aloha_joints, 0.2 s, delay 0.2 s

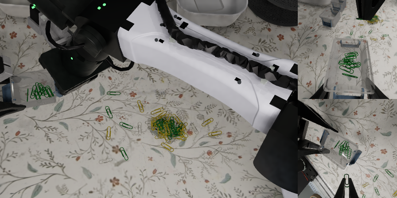R joints 55 121 110 -57 -16 18, 252 124 133, -2 45 -89, 63 -69 -36, 7. L joints 12 86 41 -43 55 85, 251 219 76, 20 -79 -58, -97 -26 1, 56. Camera 3 3 704, 36 -5 -93, -1 -100 5
[0.207, 1.496, 0.724, -0.744, 0.953, 1.485, 0.60, 0.953, 2.113, 1.925, -1.003, -0.280, 0.315, 0.07]

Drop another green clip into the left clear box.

[0.209, 1.496, 0.724, -0.746, 0.951, 1.487, 0.15, 0.993, 2.179, 1.976, -0.865, -0.280, 0.405, 0.00]
